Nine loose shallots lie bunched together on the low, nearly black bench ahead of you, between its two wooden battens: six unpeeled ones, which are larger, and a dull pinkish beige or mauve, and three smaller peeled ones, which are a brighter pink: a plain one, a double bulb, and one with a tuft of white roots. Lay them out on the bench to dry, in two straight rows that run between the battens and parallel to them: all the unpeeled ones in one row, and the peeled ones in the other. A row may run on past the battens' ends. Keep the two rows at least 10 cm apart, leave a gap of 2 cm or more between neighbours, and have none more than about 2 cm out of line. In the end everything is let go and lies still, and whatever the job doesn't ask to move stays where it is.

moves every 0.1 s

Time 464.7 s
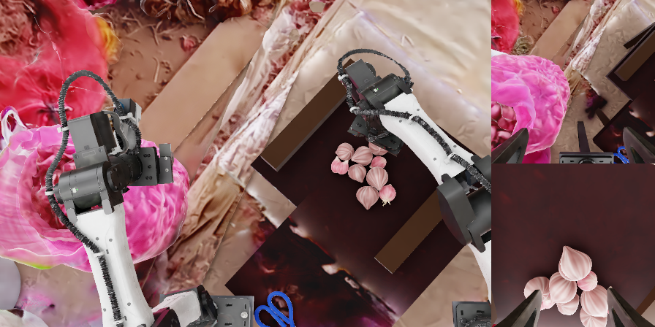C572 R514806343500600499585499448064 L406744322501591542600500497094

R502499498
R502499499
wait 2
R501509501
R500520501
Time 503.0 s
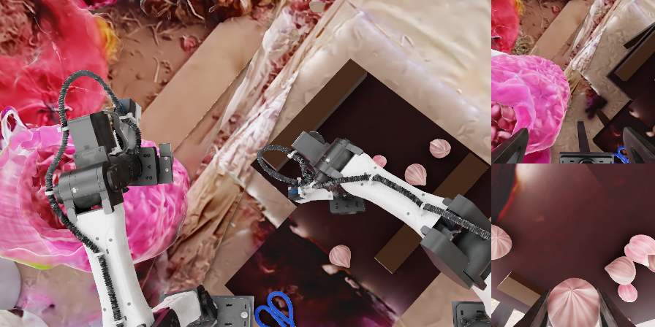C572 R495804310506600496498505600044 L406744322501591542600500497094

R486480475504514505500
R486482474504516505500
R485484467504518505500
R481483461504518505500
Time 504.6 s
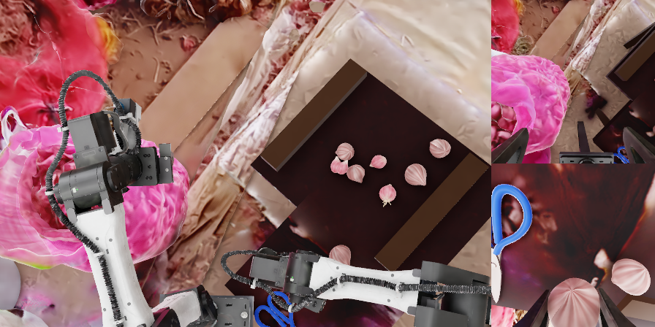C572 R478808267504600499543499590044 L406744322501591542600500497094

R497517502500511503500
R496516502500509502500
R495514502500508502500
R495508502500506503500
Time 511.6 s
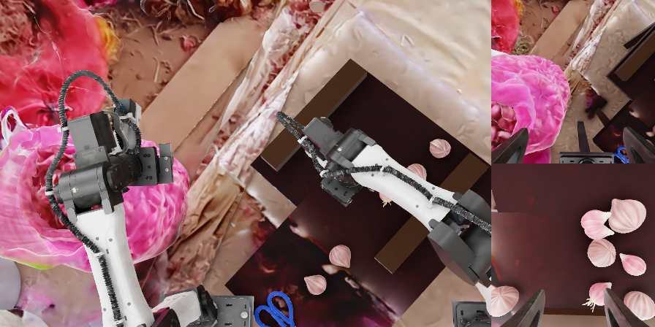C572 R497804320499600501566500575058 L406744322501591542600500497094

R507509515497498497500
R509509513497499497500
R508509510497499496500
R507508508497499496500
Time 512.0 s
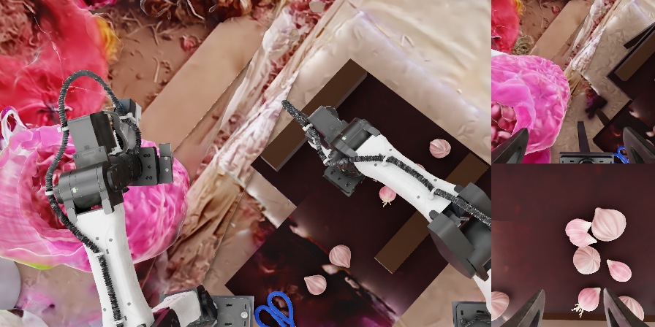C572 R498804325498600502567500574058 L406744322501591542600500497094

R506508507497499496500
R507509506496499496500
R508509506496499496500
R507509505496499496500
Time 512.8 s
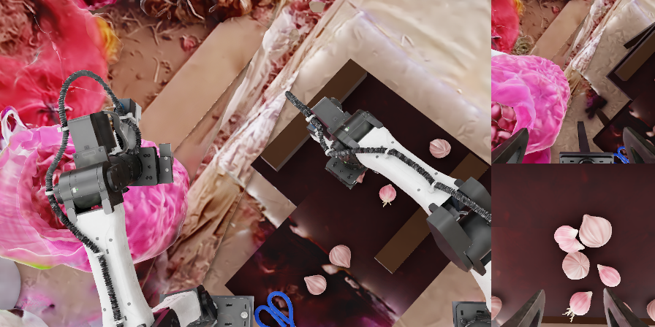C572 R499805329498600502567500574058 L406744322501591542600500497094

R504508498496499496500
R504508498496499496500
R505507497497499496500
R504504498498500497500
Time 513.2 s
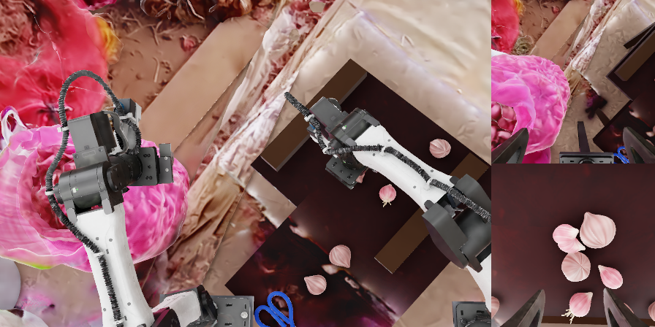C572 R500807328500600500566500575058 L406744322501591542600500497094

R502501499
hold
hold
hold
R501510501500500500495
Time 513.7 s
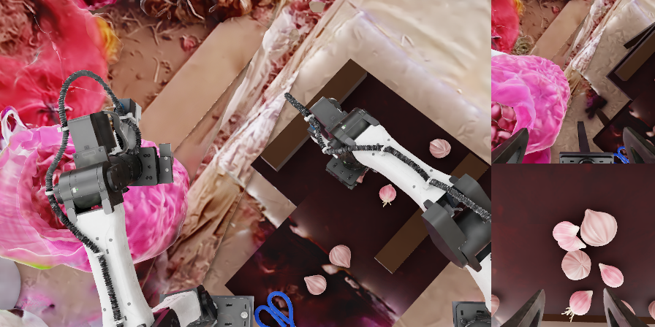C572 R500807328501600498566500575057 L406744322501591542600500497094

R501520502500500500495
R501531502
R500539502
R498537502
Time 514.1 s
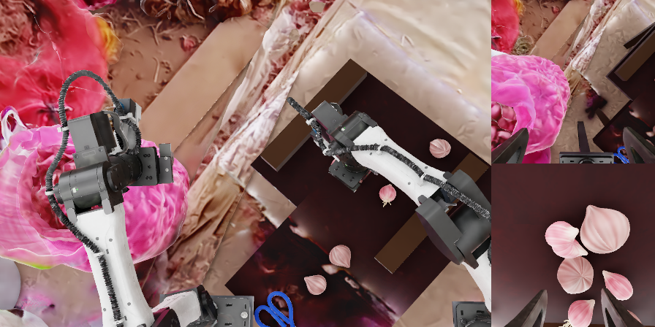C572 R502814327504600496566501575053 L406744322501591542600500497094

R496529504503500502500
R495517506504500503500
R495510506504500503500
R496507504503500503500
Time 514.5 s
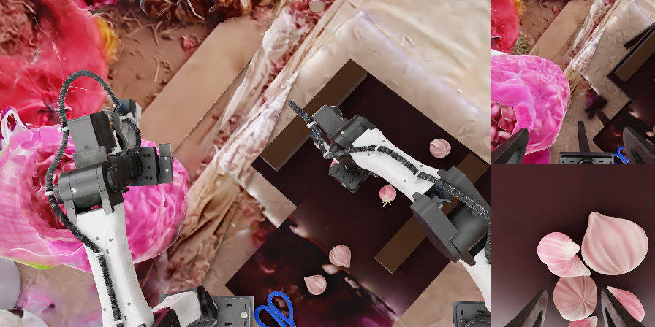C572 R501818328503600497566501575053 L406744322501591542600500497094

R498507502
R499507501
R498504502
R497501503
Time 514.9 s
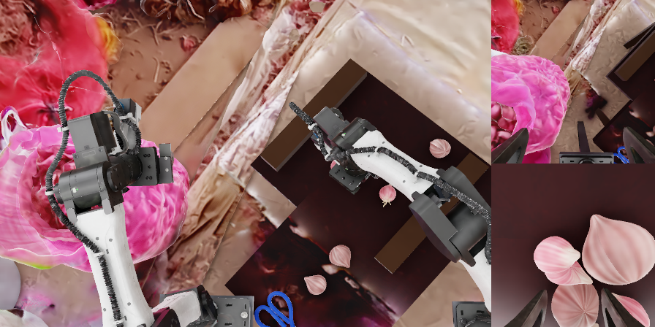C572 R501820328502600498566500575053 L406744322501591542600500497094

R498499502
R500499500500500500495
R501499499500500500495
R501499499500500500493
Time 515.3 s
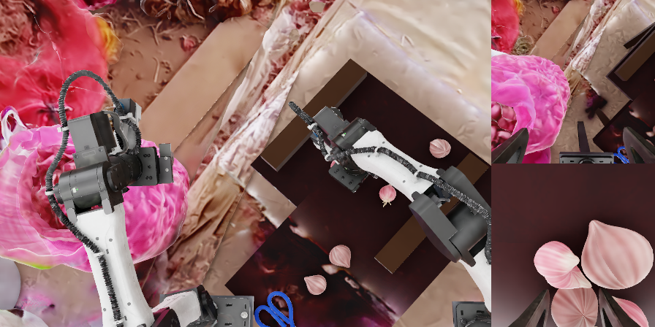C572 R501821328501600499566500575048 L406744322501591542600500497094

R501499499500500500493
R500498500500500500493
R499497501500500500493
R499497500500500500493
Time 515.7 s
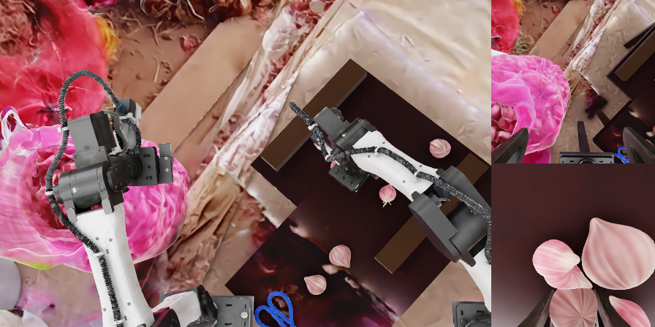C572 R501821328501600498566500575038 L406744322501591542600500497094

R499497500500500500493
R499497501500500500495
R499498500500500500495
R499488501500500500506
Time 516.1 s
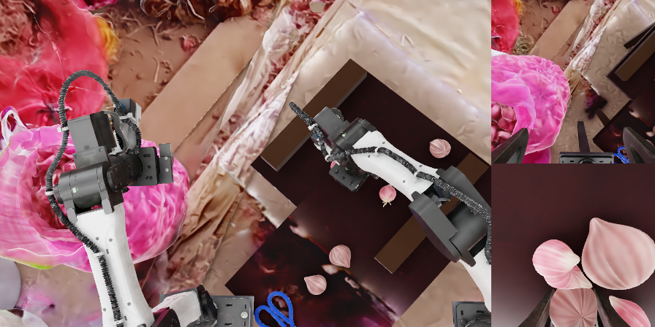C572 R501821328501600498566500575038 L406744322501591542600500497094

R499478500
R500461495500503500500
R502449488500506500500
R505451473500512500500
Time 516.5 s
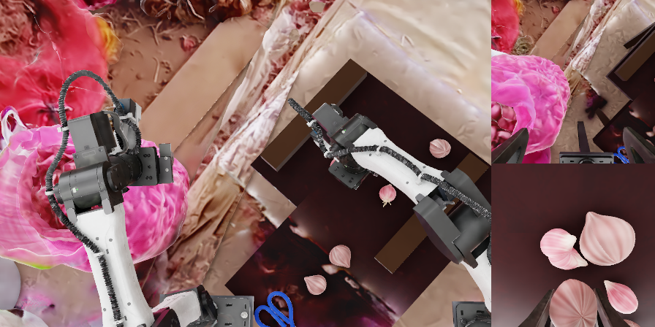C572 R501814328502600498568500573038 L406744322501591542600500497094

R505458461501517500500
R506473459500517500500
R507488452498518498500
R508496452498520498500
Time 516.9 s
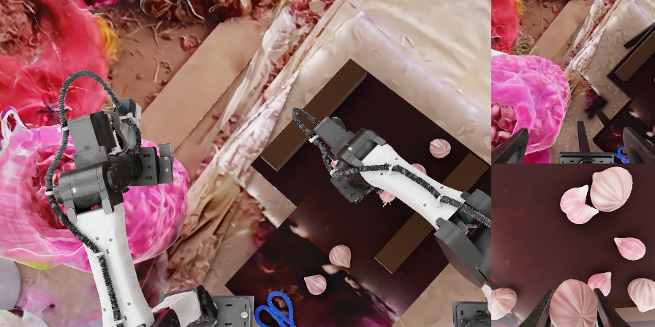C572 R503806316502600498578500562038 L406744322501591542600500497094

R507497457499519499500
R502499460502520501500
R498502464503521503500
R498505468503520503500
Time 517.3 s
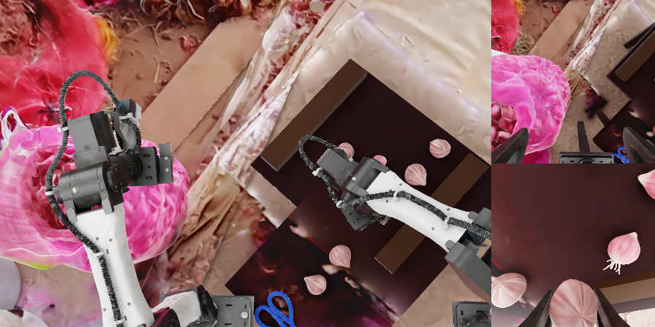C572 R507807302505600496588498548038 L406744322501591542600500497094

R496511479503517503500
R494514490504514504500
R494516495504512504500
R493514496503509504500
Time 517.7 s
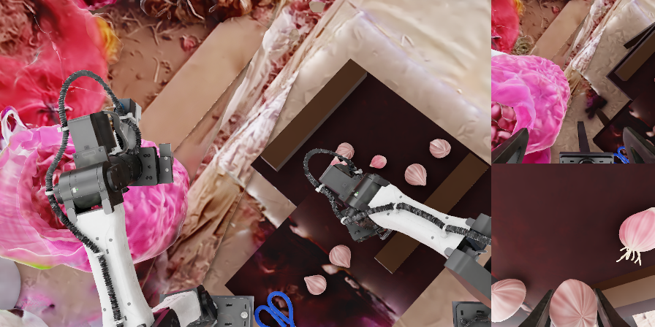C572 R508812298504600496593497536038 L406744322501591542600500497094

R492511497503507503500
R493510498503504503500
R494511497502503502500
R497513496
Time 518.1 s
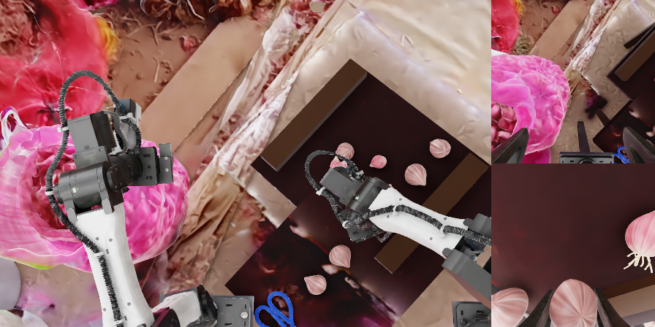C572 R506814298502600498595499532038 L406744322501591542600500497094

R497513496
R497515496
R498513496
R498512495
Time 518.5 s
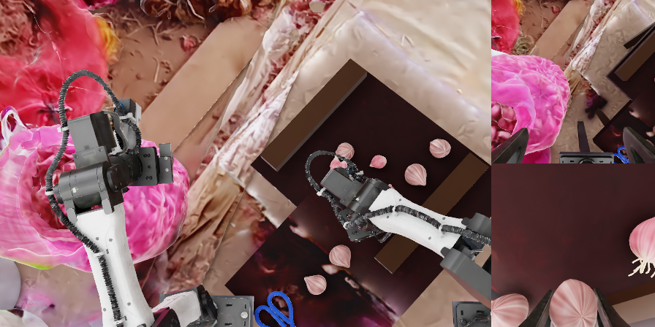C572 R506816299501600499595500532038 L406744322501591542600500497094

R499510494
R499509494
R500509494
R500509494
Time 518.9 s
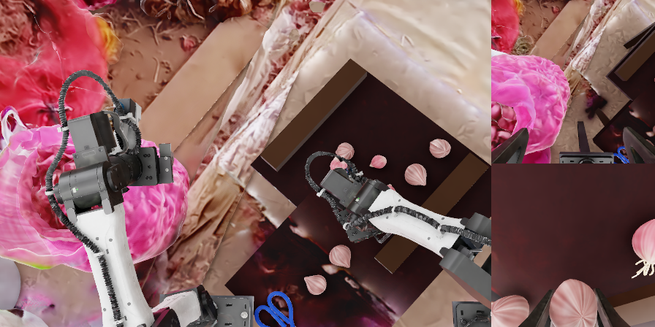C572 R506817298501600499595500532038 L406744322501591542600500497094

R500508495
R500505498
hold
hold
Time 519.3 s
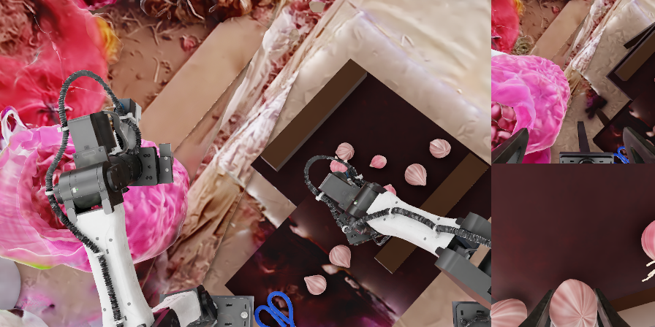C572 R506818297501600499595499531038 L406744322501591542600500497094

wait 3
R501504500
R501507500
R501507500500500500526
R500504500500500500526
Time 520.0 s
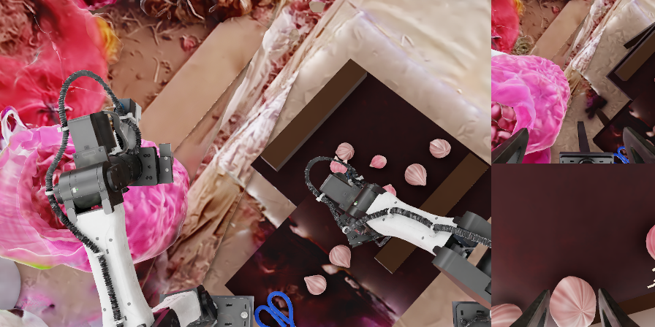C572 R506820297502600498595499531055 L406744322501591542600500497094

R499501501500500501515
hold
hold
hold
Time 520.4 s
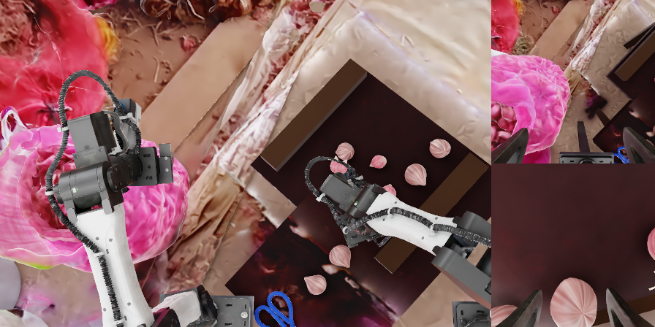C572 R506820297501600499595499531063 L406744322501591542600500497094

R500489501
R500477500
R502457504501504501500
R504438507501508502500
R511440519503514503495
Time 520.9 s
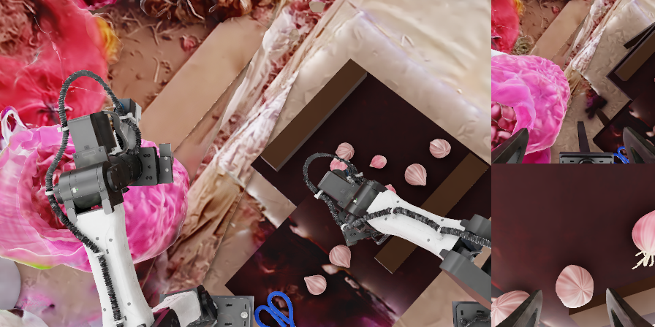C572 R505813298500600499596500529062 L406744322501591542600500497094

R521454527503517503495
R530473529501518501500
R524483519500513499500
R517484516501510501500
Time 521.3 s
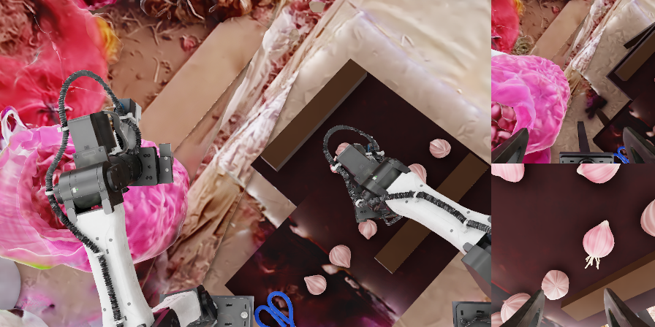C572 R512807307499600500599501512058 L406744322501591542600500497094

R513485515502508502500
R512486517502508502500
R512486518503508502500
R508487515503506502500
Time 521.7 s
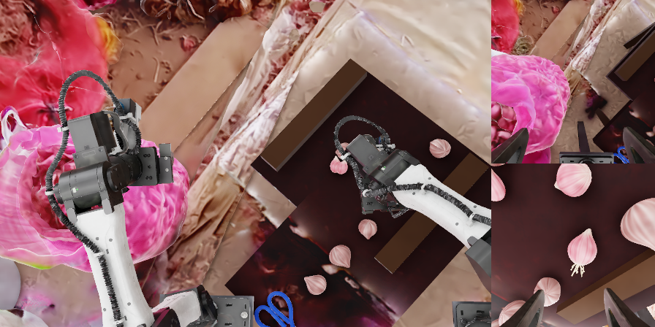C572 R516807310499600500600501505058 L406744322501591542600500497094

R506487513503505502500
R505487514503505503500
R505488515503505503500
R504488515503505503500
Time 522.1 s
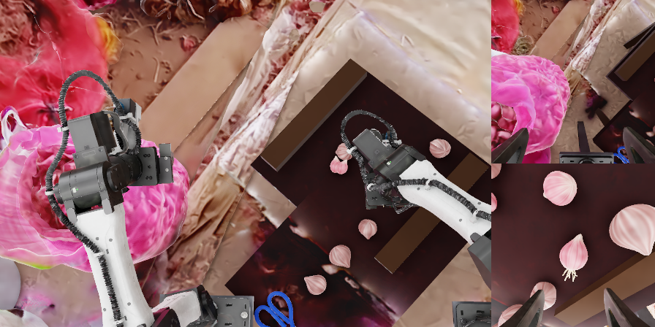C572 R518807312499600501600501501058 L406744322501591542600500497094

R502489514504505503500
R500488512504503503500
R498488511504503503500
R498488510503502503500
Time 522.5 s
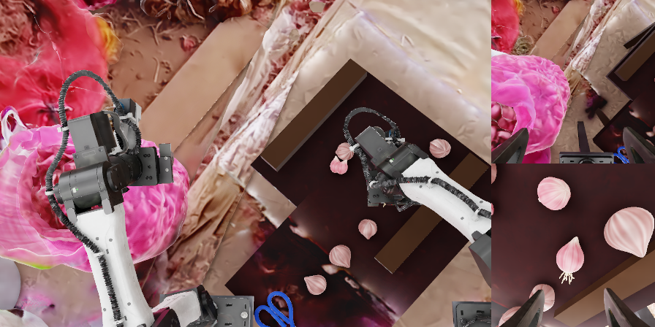C572 R519807313499600501600501500058 L406744322501591542600500497094

R498489510503502503500
R498489510503502503500
R498488510503502503500
R497489508503501502500
R497491505503501502500
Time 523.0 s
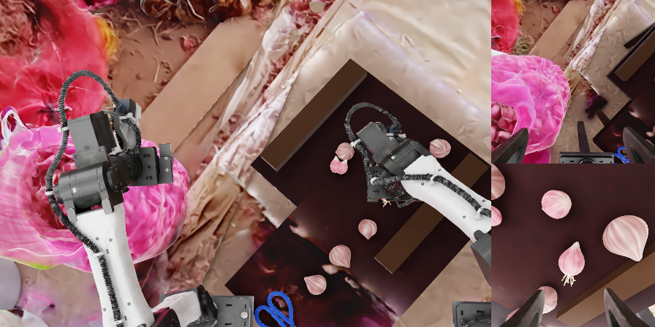C572 R518806315498600503600503498058 L406744322501591542600500497094

R499494501
R500496500
R500496500
R500498499
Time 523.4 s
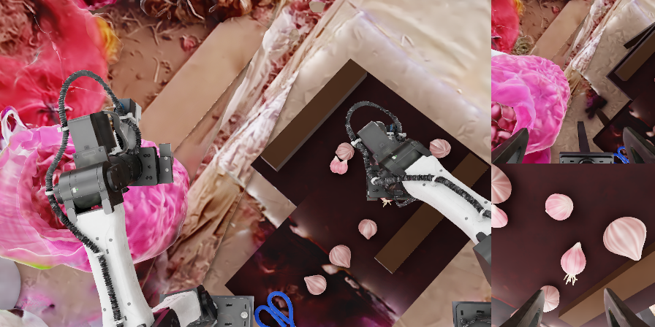C572 R518805316497600504600504498058 L406744322501591542600500497094

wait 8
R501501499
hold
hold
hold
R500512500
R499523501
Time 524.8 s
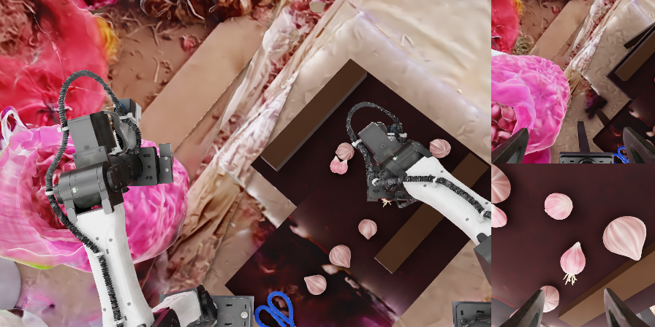C572 R519806315496600504600504497058 L406744322501591542600500497094

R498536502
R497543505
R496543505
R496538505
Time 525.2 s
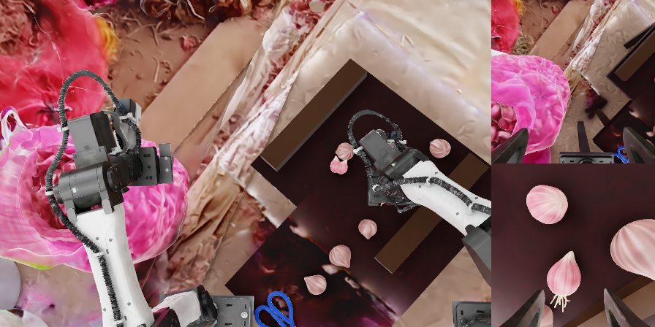C572 R519815315496600504600504497058 L406744322501591542600500497094

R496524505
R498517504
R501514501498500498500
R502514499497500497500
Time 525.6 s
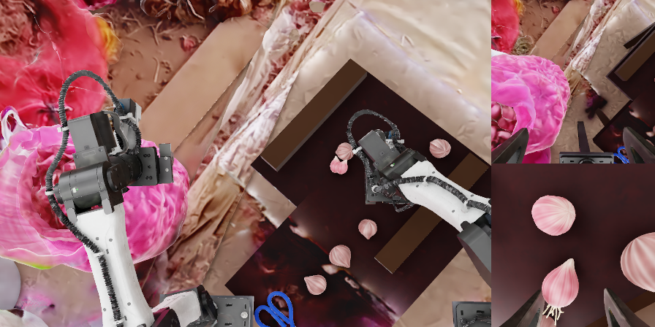C572 R517817317494600506600506497058 L406744322501591542600500497094

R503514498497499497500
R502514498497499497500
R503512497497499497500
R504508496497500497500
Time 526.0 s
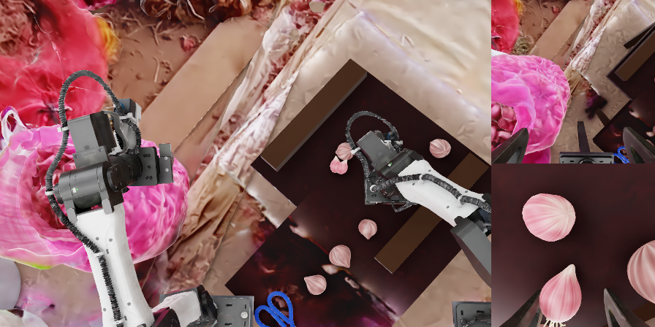C572 R517820316495600505600505497058 L406744322501591542600500497094

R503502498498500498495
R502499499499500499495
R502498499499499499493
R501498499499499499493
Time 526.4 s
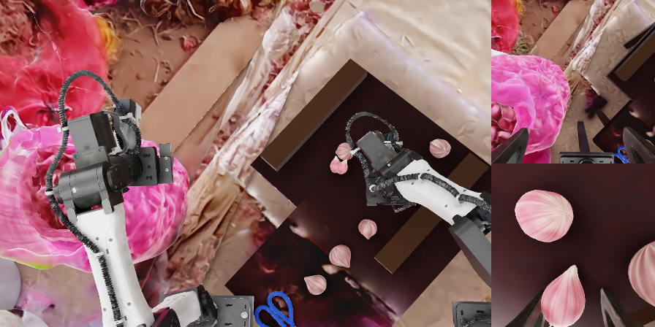C572 R518821316496600504600504497050 L406744322501591542600500497094

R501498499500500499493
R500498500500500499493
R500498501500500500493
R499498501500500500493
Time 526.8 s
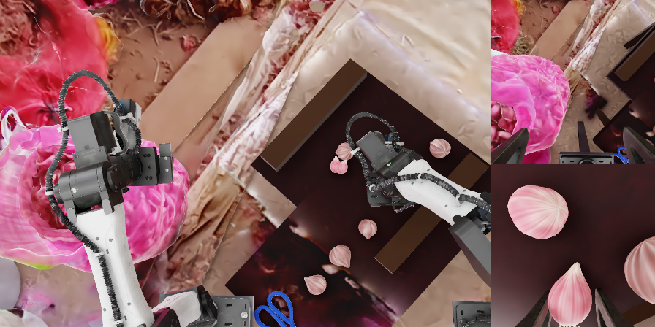C572 R518821316497600503600503497040 L406744322501591542600500497094

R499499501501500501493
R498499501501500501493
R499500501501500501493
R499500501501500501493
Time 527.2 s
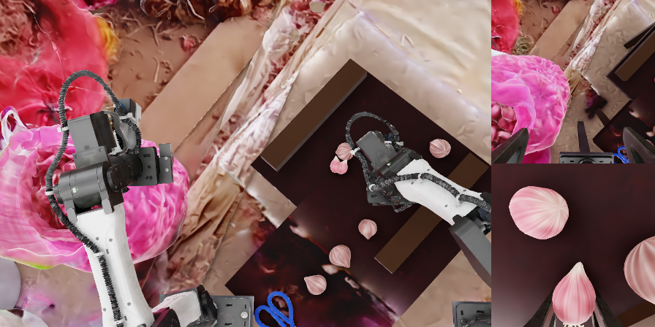C572 R518820316497600503600503497032 L406744322501591542600500497094

R499500501500500501493
R499500501500500501495
R499500501501500501495
R498489500501500501506
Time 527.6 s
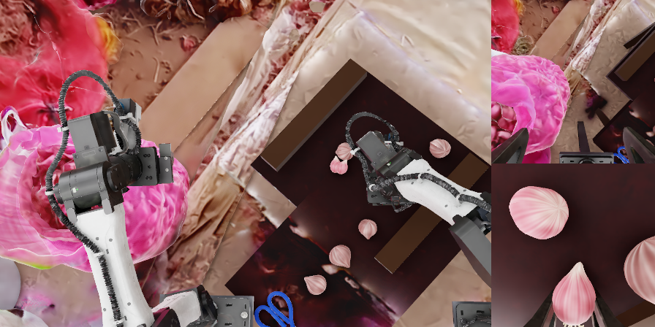C572 R518820316497600503600503497032 L406744322501591542600500497094

R498478501
R494457502500502501500
R489438504501504501500
R476442506502506501500
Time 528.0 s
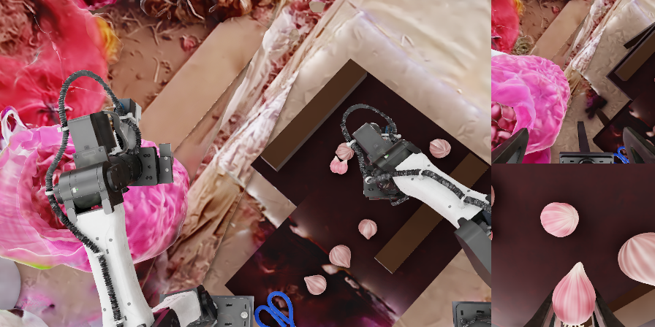C572 R515811319496600504600504496032 L406744322501591542600500497094

R468457503501508501500
R465476498498510499500
R465493498495511497500
R465502501495512496500
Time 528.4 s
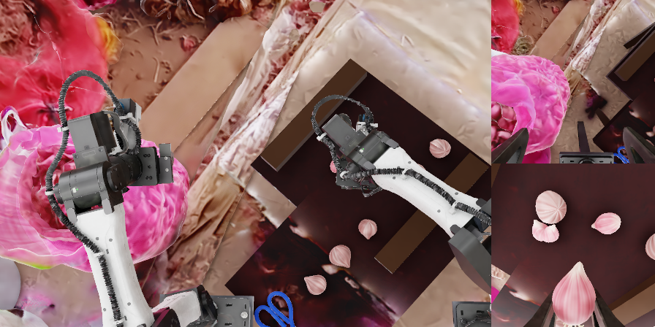C572 R501802322494600507599507490032 L406744322501591542600500497094

R464503502496512496500
R477501500497510497500
R476500500497510497500
R474500501497511496500
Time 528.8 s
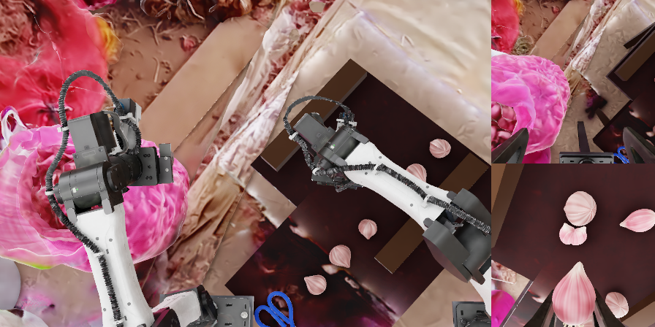C572 R490802324495600506598506482032 L406744322501591542600500497094

R464501505498511497500
R475503499498509497500
R479509497497509497500
R479513499497510496500
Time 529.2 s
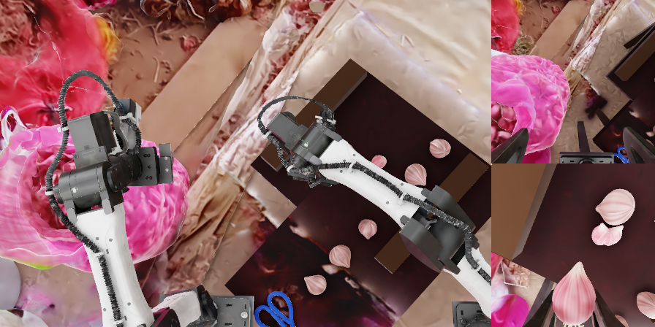C572 R479803327495600507597507475032 L406744322501591542600500497094

R470516505499511498500
R480515499498508497500
R493520493497507496500
R502522493496507495500
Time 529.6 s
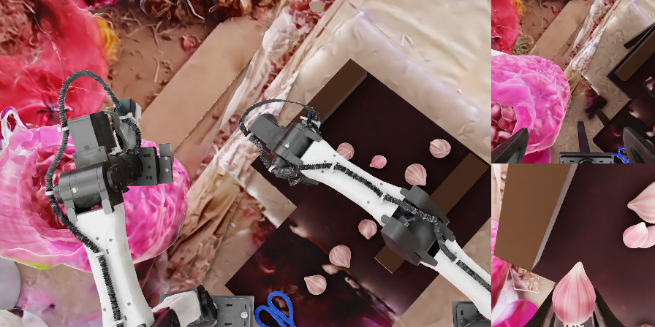C572 R471807328495600507595507469032 L406744322501591542600500497094

R503524497497506496500
R502527497497505496500
R500524498498505497500
R499518499499504498500
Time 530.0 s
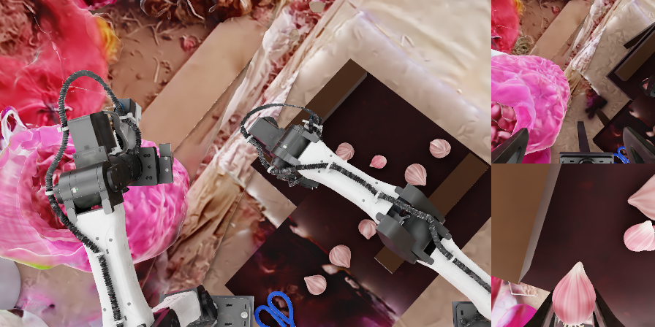C572 R472813327498600504594503465032 L406744322501591542600500497094

R499517499500503499500
R498517500
R498518500
R497516500
